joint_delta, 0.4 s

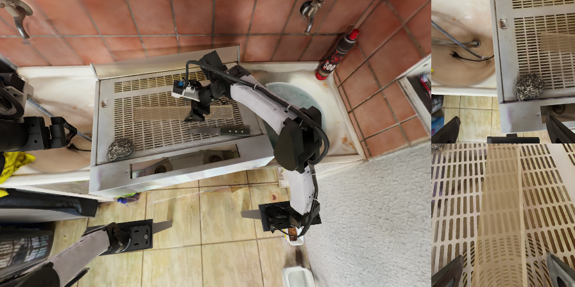R joints 30 129 115 -47 -36 -47, 419 44 154, 5 71 -70, 100 -6 1, 87. L joints 14 77 100 -86 6 12, 269 358 326, 47 1 -88, 0 -100 -1, 92. Camera 47 9 722, 36 -9 -93, -12 -99 5

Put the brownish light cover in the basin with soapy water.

R499499481499505510499
